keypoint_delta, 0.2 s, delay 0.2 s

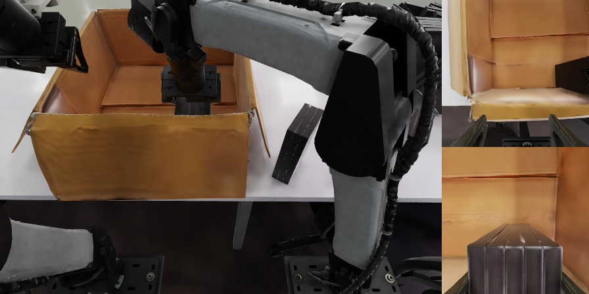R -57 374 414, -1 92 39, 100 0 2, 73. L -262 247 355, 0 89 45, 100 0 0, 68. Camera 555, 0 79 61, 100 0 0

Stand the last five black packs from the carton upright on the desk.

R512424501532488519450492518 L500500500505500500496500500
